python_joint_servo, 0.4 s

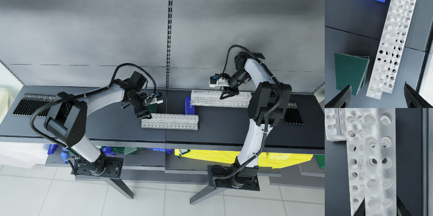R joints 0 120 106 -79 -18 -91, 393 -261 123, -4 32 -95, 100 1 -4, 32. L joints -27 89 59 -40 19 43, 277 109 102, 14 -43 -89, -96 -29 -2, 74. Camera -187 13 855, 54 3 -84, 8 -100 2
right.servo_j([-0.005, 2.102, 1.848, -1.371, -0.316, -1.581])
right.gripper.move(0.032)
left.servo_j([-0.476, 1.562, 1.030, -0.700, 0.324, 0.754])
left.gripper.move(0.074)

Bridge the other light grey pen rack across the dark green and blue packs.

right.servo_j([0.156, 2.024, 1.800, -1.296, -0.319, -1.404])
right.gripper.move(0.000)
left.servo_j([-0.318, 1.436, 0.941, -0.754, 0.319, 0.771])
left.gripper.move(0.075)
